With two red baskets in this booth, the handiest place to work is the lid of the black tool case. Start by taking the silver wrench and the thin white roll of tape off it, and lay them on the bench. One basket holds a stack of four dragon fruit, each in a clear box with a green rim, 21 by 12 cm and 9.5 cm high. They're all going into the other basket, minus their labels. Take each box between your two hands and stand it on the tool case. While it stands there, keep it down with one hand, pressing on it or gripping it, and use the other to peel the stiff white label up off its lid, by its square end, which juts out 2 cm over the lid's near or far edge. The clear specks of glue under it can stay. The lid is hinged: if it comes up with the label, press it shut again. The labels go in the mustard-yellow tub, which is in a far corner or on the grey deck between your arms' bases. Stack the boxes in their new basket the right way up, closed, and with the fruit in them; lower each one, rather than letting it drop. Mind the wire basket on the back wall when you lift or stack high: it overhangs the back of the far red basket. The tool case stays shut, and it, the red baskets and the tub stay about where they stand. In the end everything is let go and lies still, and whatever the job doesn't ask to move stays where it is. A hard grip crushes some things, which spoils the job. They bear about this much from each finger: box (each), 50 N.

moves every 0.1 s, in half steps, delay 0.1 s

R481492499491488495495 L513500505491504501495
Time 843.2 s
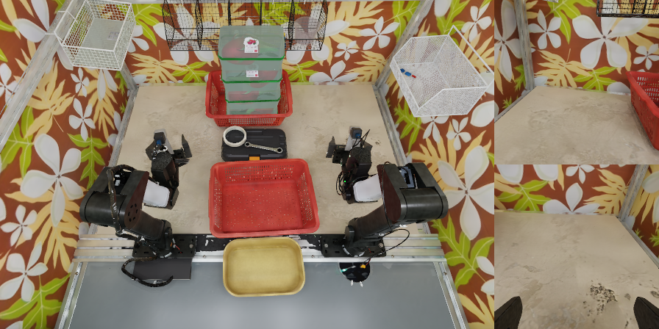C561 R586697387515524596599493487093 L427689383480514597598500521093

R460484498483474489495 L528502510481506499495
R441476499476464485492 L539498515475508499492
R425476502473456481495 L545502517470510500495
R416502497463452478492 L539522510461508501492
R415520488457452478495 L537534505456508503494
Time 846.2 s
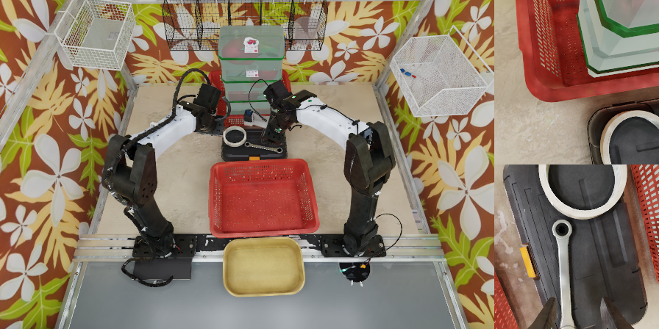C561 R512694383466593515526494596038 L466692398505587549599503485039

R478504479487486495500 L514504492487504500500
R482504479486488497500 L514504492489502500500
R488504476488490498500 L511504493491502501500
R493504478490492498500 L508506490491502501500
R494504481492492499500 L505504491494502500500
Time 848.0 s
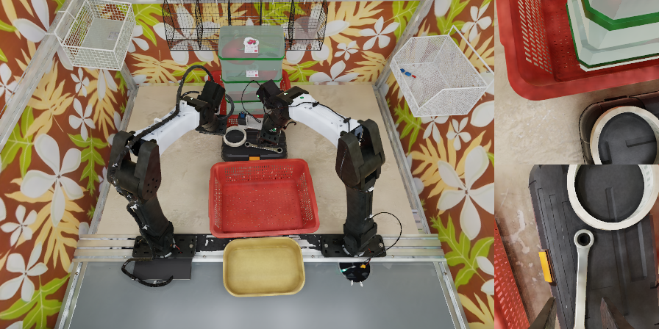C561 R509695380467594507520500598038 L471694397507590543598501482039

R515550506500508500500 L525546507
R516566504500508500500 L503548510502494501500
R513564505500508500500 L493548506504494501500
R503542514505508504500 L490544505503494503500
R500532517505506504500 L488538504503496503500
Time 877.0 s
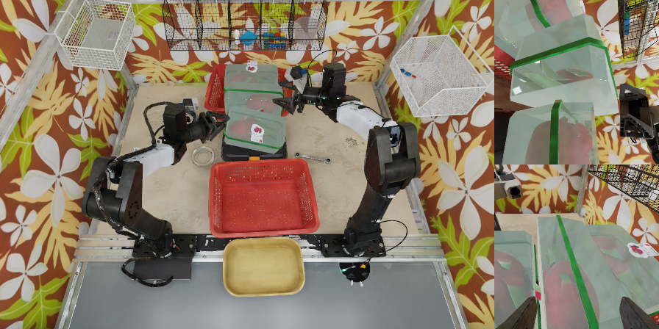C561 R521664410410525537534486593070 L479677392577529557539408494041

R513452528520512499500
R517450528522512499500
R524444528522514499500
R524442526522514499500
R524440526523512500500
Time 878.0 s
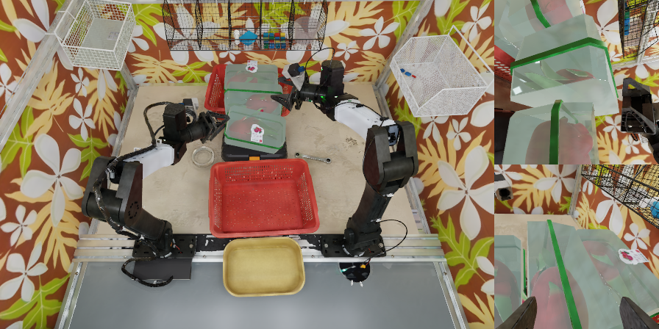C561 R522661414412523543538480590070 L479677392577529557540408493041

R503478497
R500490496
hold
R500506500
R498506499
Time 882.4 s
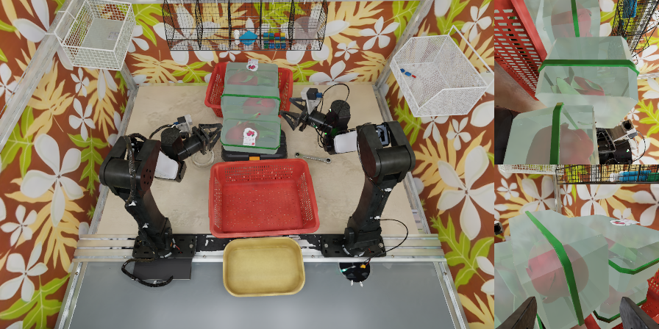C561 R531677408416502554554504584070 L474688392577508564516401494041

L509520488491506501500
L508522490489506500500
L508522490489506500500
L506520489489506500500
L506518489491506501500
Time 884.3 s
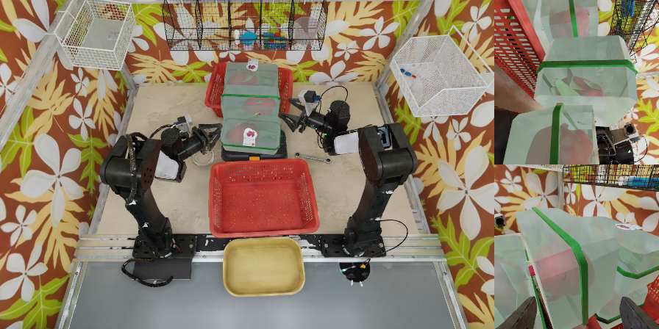C561 R529676405415503553553492584070 L474688392577507564515401493041

R477504500505504491500 L506520489489504500500
R473504503502504494500 L506518489491506501500
R483500506 L506520489489504500500
R484500509 L506520489489504500500
R479500509 L506518489491506501500
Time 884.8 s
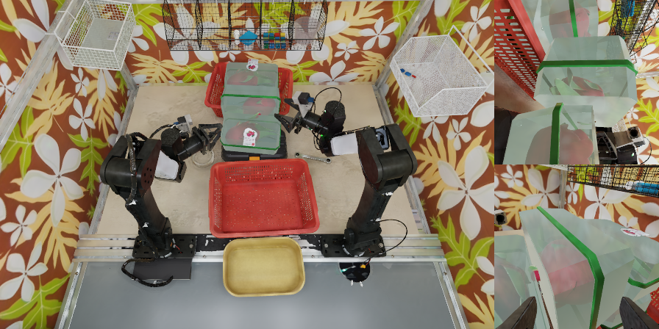C561 R525676405416503554554489584070 L474688392577507564515401493041

R478502509 L506518489491506501500
R478504509 L506518489491506501500
R483510511 L506518489491506501500
R486512510 L506518489491506501500
R490516511 L506518489491506501500
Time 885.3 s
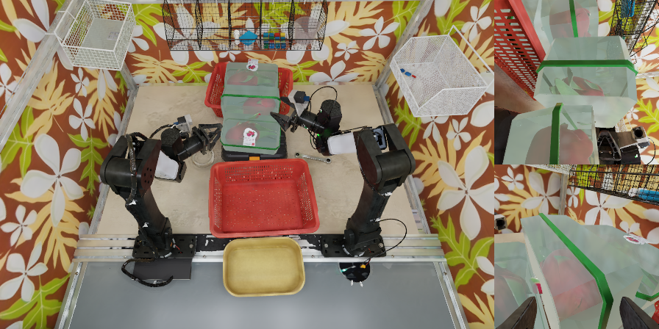C561 R522674405416502554553487584070 L474688392577507564515401493041

R494516511 L506518489491506501500
R497518509 L506518489491506501500
R497518509495502496495 L506518489491506501500
R497518509495502496495 L506518489491506501500
R497518509495500496490 L506518489491506501500
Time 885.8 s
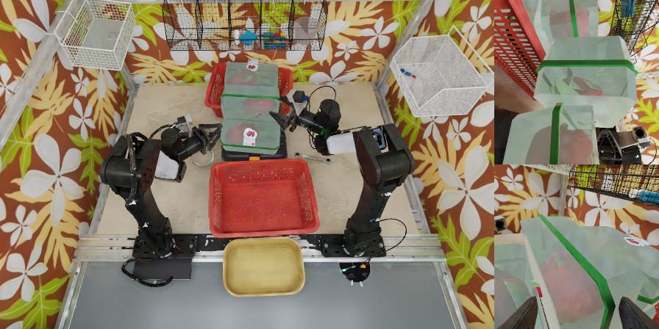C561 R521674405416502555554487583065 L474688392577507564515401493041

R495518507497500497490 L506518489491506501500
R497516503496498499490 L508518490491506501500
R496516499496498499490 L506518489491506501500
R498514499496498499490 L506518489491506501500
R500512500496500499490 L506518489491506501500
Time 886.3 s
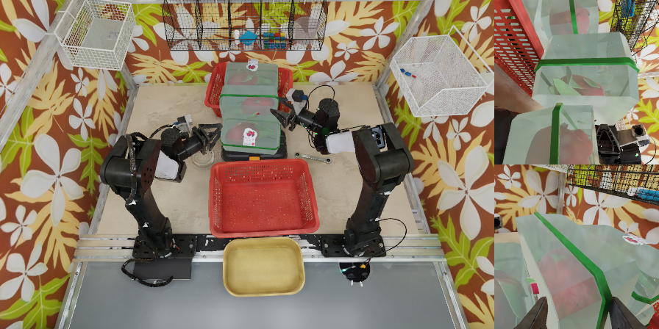C561 R521674406416503555554487583049 L474688392577507564515401493041

R500512500496500499490 L506518489491506501500
R500512500496500499495 L506518489491506501500
R500512500496500499495 L506518489491506501500
R503512497496500499495 L506518489491506501500
R506512496496500499505 L506518489491506501500
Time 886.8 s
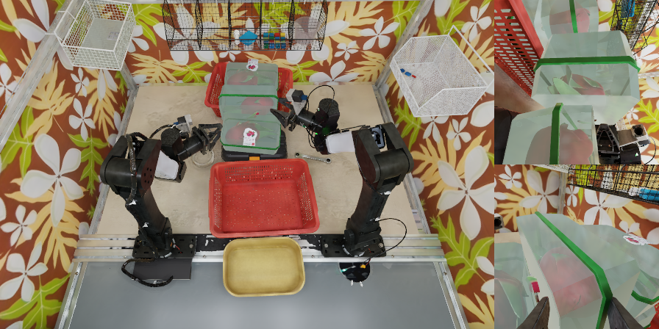C561 R521675406416503555554487583049 L474688392577507564515401493041

R506512496 L508518490491506501500
R508512496 L506518489491506501500
R508512496 L506518489491506501500
R506512496 L506518489491506501500
R508512496 L506518489491506501500
R508512496 L506518489491506501500
R506512496 L506518489491506501500
R506512496 L506518489491506501500
R506512496 L506518489491506501500
R505512498 L506518489491506501500
R503510497 L508518490491506501500
R501510496 L508518490491506501500
R501510496 L506518489491506501500
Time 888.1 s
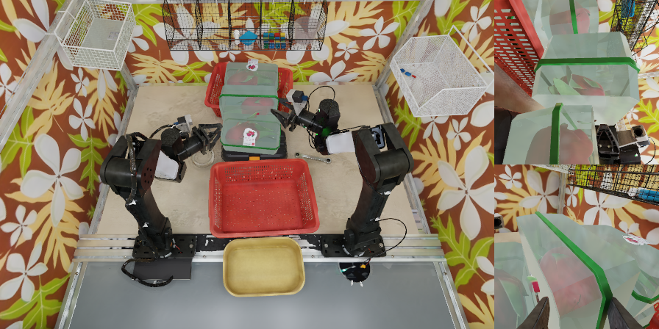C561 R521675406416502555554486583049 L474688392577507564515401493041

R501508498 L506518489491506501500
R501508498 L508518490491506501500
R501508498 L506518489491506501500
R501508498 L506518489491506501500
R501508498 L506518489491506501500
R499506497 L506518489491506501500
R499506497 L506518489491506501500
R501506498 L506518489491506501500
R503508499 L506518489491506501500
R501506498 L508518490491506501500
R501506498 L506518489491506501500
R500506500 L507510492491506501514
R501506503492500499500 L508502495491506501513
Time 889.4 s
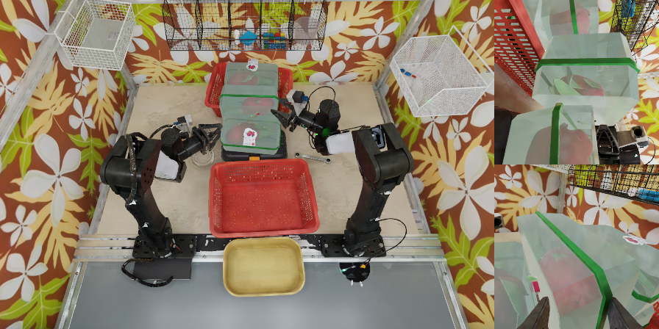C561 R521675406416502554553485583049 L474689392577508563516401494045

R500504506487500500500 L504496495491506501523
R501502509482502502500 L501484496496506500514
R500500513480502503500 L488478498500506500511
R501500515478502502500 L477470498505506498500
R502500518475502504500 L467454496519510505500
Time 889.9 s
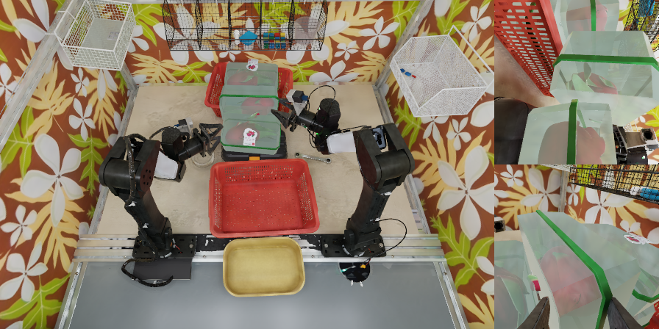C561 R521675406416504553553487584048 L473692391578514561517401501071

R502500518473502503500 L458438497536510513500
R501500515475504504500 L458430504548512520500
R501502513477504504500 L466418506559514524500
R500502511482504504500 L480406514568518525500
R501502509484504503500 L485396524574520525500
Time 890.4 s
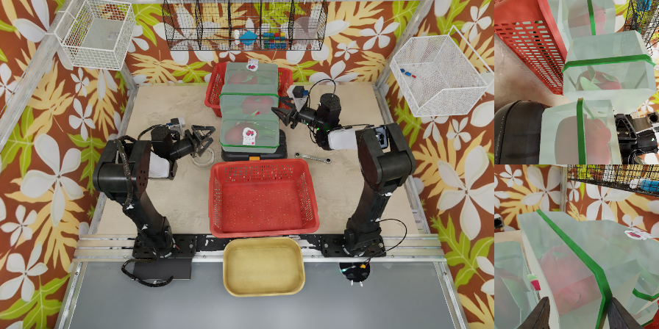C561 R522674407415508553552493585048 L465693390579517558528404490071

R501502509484504503500 L486394531578520527500
R501502509486504503500 L488400532578518527500
R500504506489504502500 L488408532577518528500
R500504504490504503500 L488414532574518530500
R501504503493502502500 L487422534572516529500
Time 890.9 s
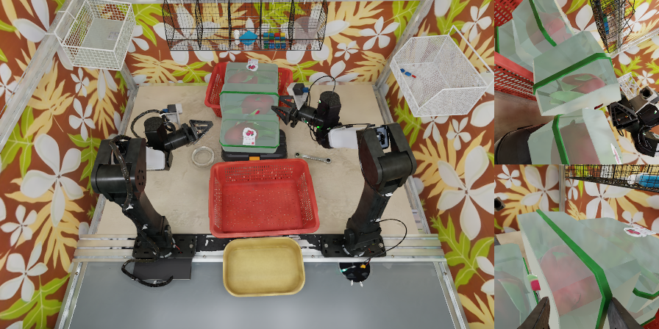C561 R522674408416509553553497585048 L464684395584512554539418457071

R499504502 L487426534571516528500
R500506500 L491430535571516528500
R500506500 L491430537571516528500
R500506500 L494432540572516529500
R500506500 L494434540571516528500
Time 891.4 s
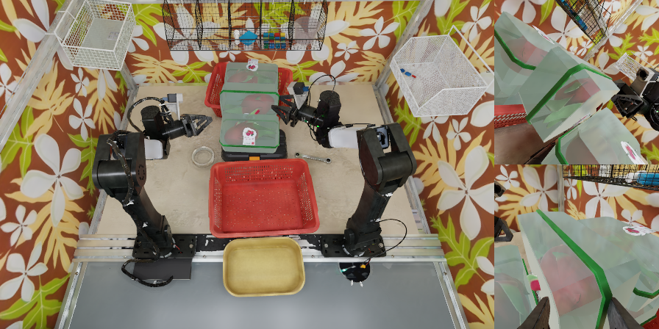C561 R522674409416509553553499585048 L463680401587511548545442432071

R500506500 L497440544571516528500
R500506500 L497442544571516528500
R500504500 L498444546571516528500
R500504500 L502446548571516528500
R500506500 L507448543563514526500
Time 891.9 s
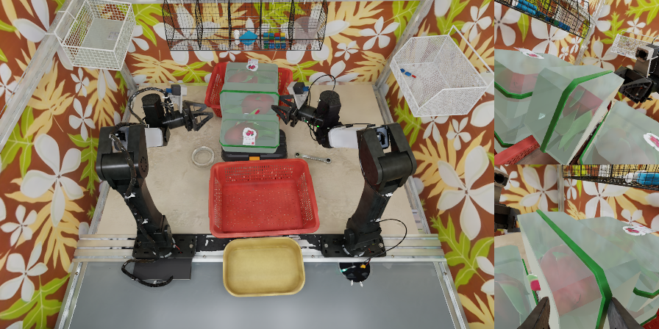C561 R522673409416509553553499585048 L464678409589512543545473415071

R500506500 L514452537556512521500
R500506500 L514454531549510516500
R500506500 L515452523541508511500
R500506500 L514450520533506508500
R500506500 L515446518528504504500
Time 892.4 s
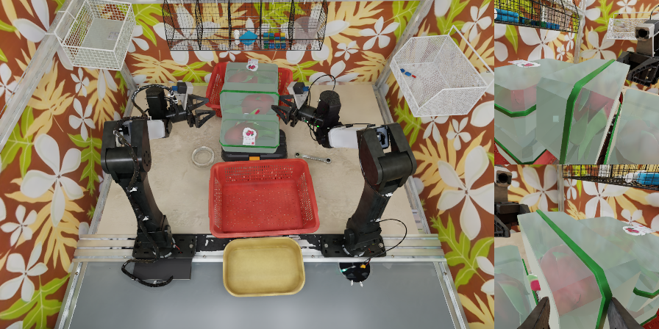C561 R522673409416509553553499585048 L466680412590514541542492410071

R500504500 L516446519525502501500
R500504500 L518448521523500500500
R500506500 L517448523523498500500
R500506500 L511444523523498500500
R500504500 L502440522524496498500
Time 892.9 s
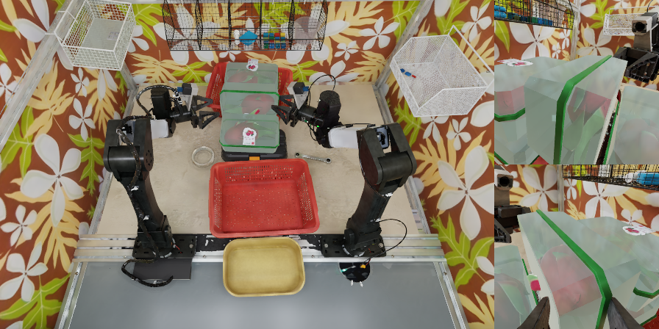C561 R522673409416509553553499585048 L470681412591515538540493409071

R500504500 L498438523524496498500
R500506500 L498438523524496498500
R500504500 L499442521522498499500
R500504500 L497442520522498499500
R500506500 L497446518520498499500
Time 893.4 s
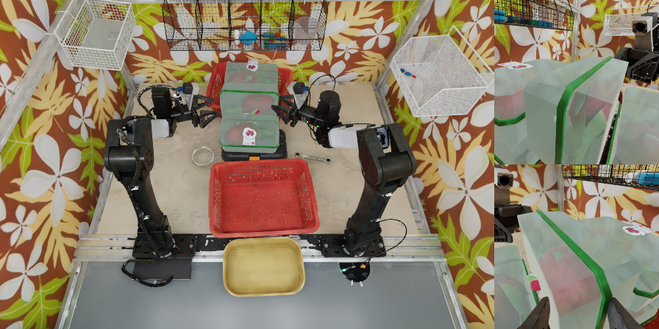C561 R522673409416509553553499585048 L470679414591514540540496409071

R500504500 L498456512515498499500
R500504500 L498470506511498500500
R500504500 L499478502509500499500
R500504500 L498482499506500500500
R500504500 L499484497
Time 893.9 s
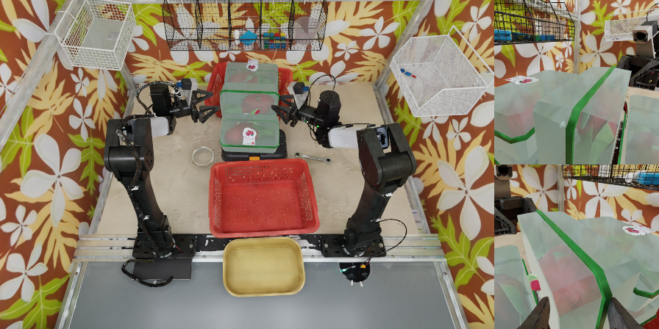C561 R522673409416509553553499584048 L469675415591511541541501409071

R500504500 L499488497
R500504500 L501490498
R500506500 L501496498
R500506500
R500504500 L498504499
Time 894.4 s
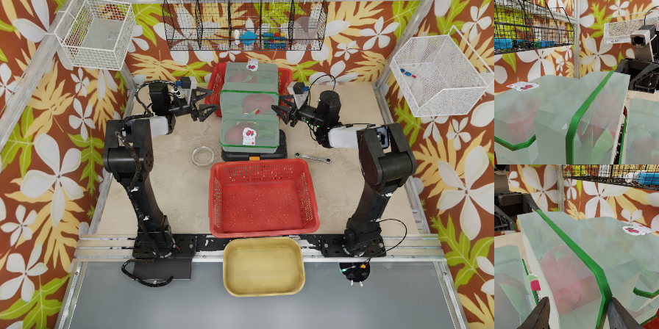C561 R522673409416509553553499584048 L469673415591510541541503409071

R500506500 L501504498
R500504500
R500506500
R500504500
R500504500
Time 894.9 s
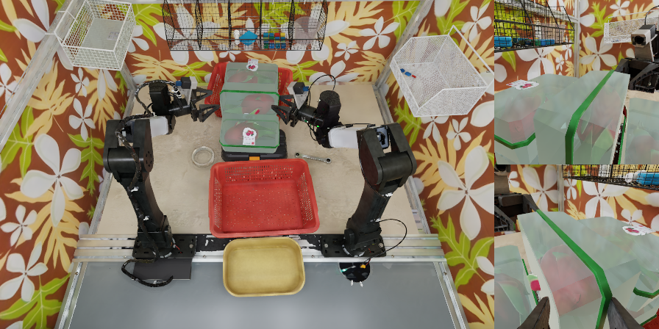C561 R522673409416509553553499584048 L469673415591511541541502409071

R500504500 L505498493497496503500
R500506500 L511494487493492506500
R500506500 L522496487494492504500
R500504500 L530506488494494504500
R500504500 L524522494493496502500
R500506500 L520530499489496500500
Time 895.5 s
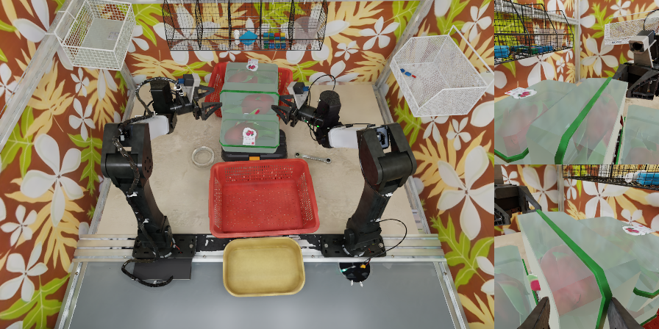C561 R522673409416509553553499584048 L473669413589512543543504410071

R500504500 L515526499491496501500
R500504500 L517524500492498499500
R500506500 L517524500492498499500
R500506500 L516524502492498499500
R500506500 L512522502492498499500
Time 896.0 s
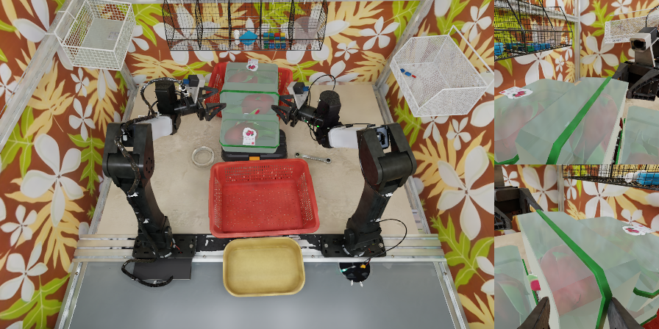C561 R522673409416509553553499584048 L476670414589513544543504410071

R500504500 L508522501492498499500
R500504500 L506522502494498500495
R500506500 L504522501494498500495
R500504500 L504522501494498500490
R500506500 L504522501494498498490
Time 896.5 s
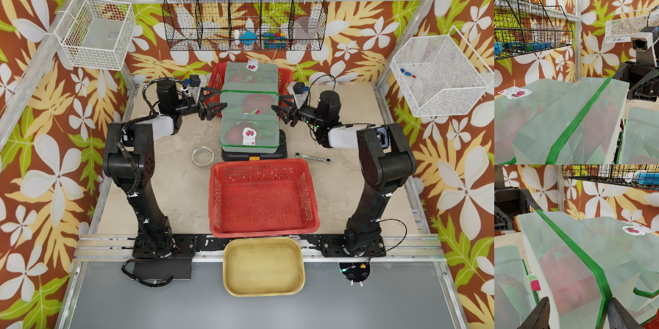C561 R522673409416509553553499584048 L476670414589513544544504410064

R500504500 L504522500494500498490
R500506500 L502520501494500498490
R500504500 L502520501494500500490
R500504500 L503520497494502500490
R500506500 L504520495494502500490
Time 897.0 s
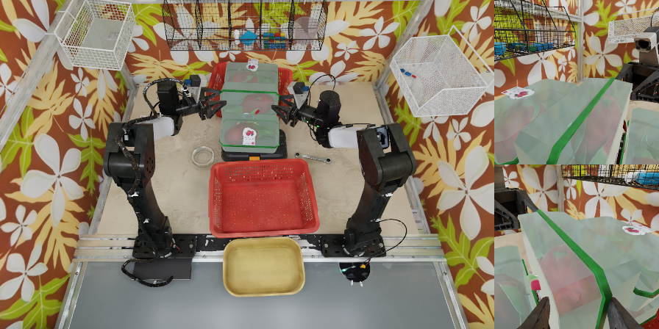C561 R522673409416509554554500584048 L476670414588513546546504411050

R499506497 L504520495492504499490
R499506497 L504518495494504500495
R501504498 L504518495493504502495
R501504498 L499518491491502501495
R501504498 L495518492491502501505
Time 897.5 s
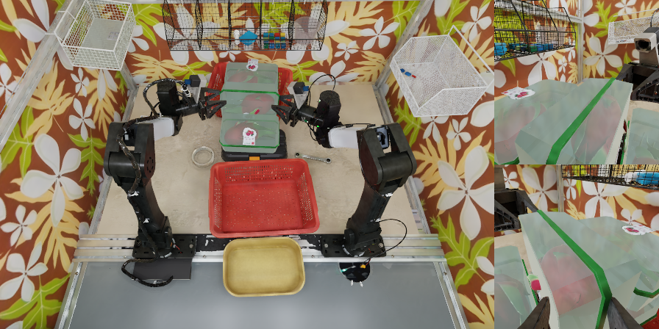C561 R522673409416509553554500584048 L476670415588512546546504411049

R499506497 L495516492493502502500
R499504497 L495516492493502502500
R501506498 L495516492493502502500
R501504498 L495516492493502502500
R500504500 L495516492493502502500
R500504500 L496516492493502502500
R500504500 L496514492492502499500
R500504500 L498514495492500499500
R500504500 L498512495492500499500
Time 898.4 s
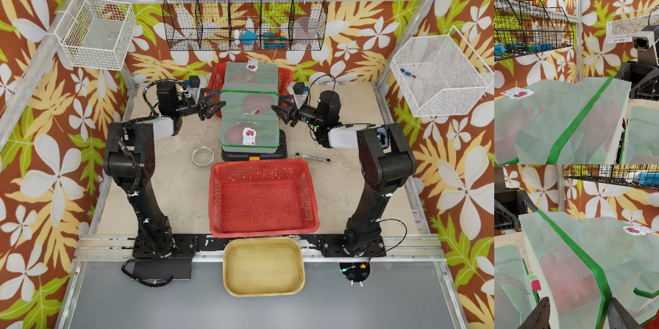C561 R522674408416510553553499585048 L476670414589512545544505411049

R500504500 L498512495492500499500
R500504500 L498512495492500499500
R500504500 L498512495490500498500
R500504500 L500512496490500498500
R500504500 L500512496490500498500
R502504501 L500512496490500498500
R500504500 L499512497492500499500
R500504500 L500512496490500498500
R500504500 L500512496492500499500
R499490502504502501504 L499502497494500500504
R499474502508502503500 L499494497496500499500
R500440506514500503500 L500466500498500499500
R498404510519500505500 L499440504501500498500
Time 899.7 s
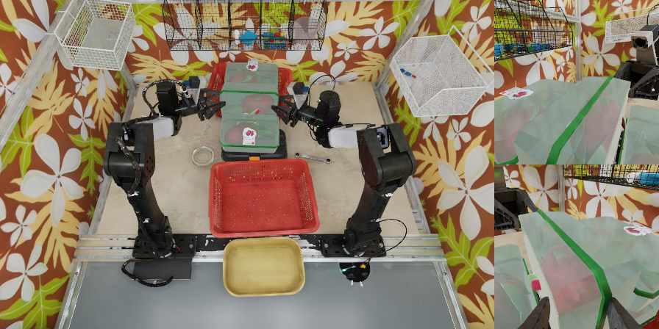C561 R522674408416510553553499585048 L476670414589512544544505410049

R500376513519500505500 L500410504
R500348511523502506500 L500382504507500498500
R501356509530502507500 L501386503511500498500
R502330507535502509500 L502362501516500497500
R503334510545502510500 L504366501525500496500
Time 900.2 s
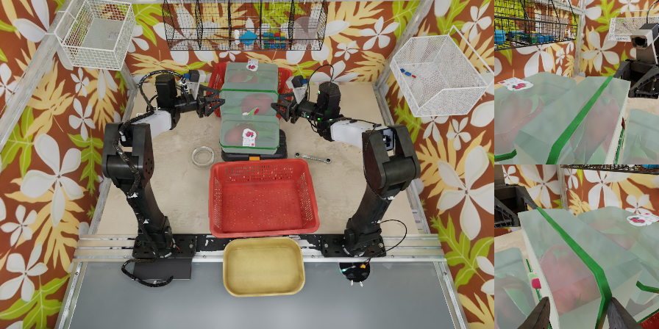C561 R521672409416520550553512584048 L475669414589520542544492411049

R503338510550502510500 L503368503531500497500
R505342510558502511500 L503372503538500495500
R504342512560502510500 L504372506542500496500
R503342514562502510500 L504372506542500496500
R503342514562502510500 L504374506542500496500
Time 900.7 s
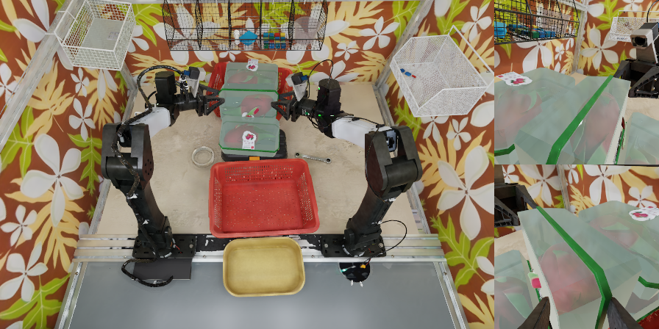C561 R521670408416523549553516584048 L475668414588522541544487411049

R503348514562502510500 L504378506544500497500
R502336511556502510500 L504364506537502497500
R501348509536502511500 L503376503520502497500
R500368506517502513500 L503398503500502496500
R500412496495500513500 L503442492476502495500
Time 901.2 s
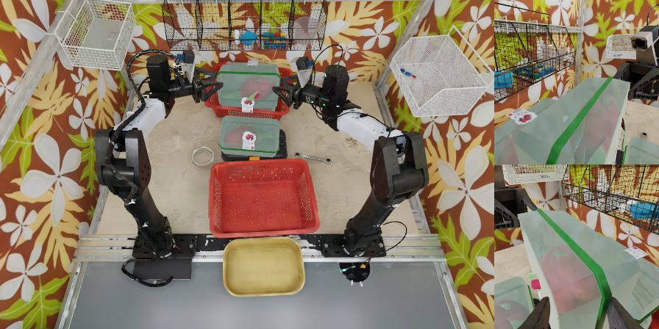C561 R521649409416513552553505585048 L475645415589515544544499410049

R500448489477500515500 L505480487462502494500
R500476487468500516500 L504506482451500495500
R499484487466500517500 L504512482449500494500
R499480487466500517500 L504508482451500495500
R500476487468500516500 L506504483453498493500
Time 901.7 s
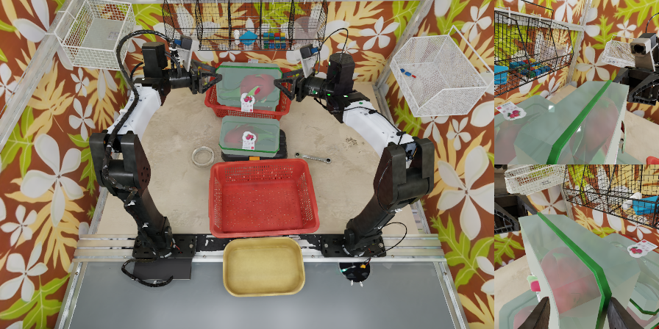C561 R522645406415521548552530580048 L476642412589524539544474414048

R502476490468502516500 L508506484452498493500
R500482489468504516500 L507514486449498494500
R499482491468504516500 L507514486449498494500
R500484494467506515500 L509518488449498494500
R501494498465506515500 L510528491446498495500
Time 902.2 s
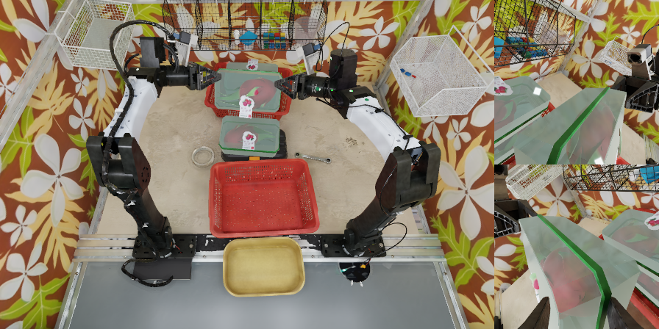C561 R522643400414528542550554568048 L476640407589531534545450426048

R501502498463508514500 L511538493445498494500
R500508500461508513500 L513544494442498496500
R502512501462508511500 L514548492442496496500
R502512501462510511500 L514546492444496496500
R501516503460510511500 L512546490441494497500
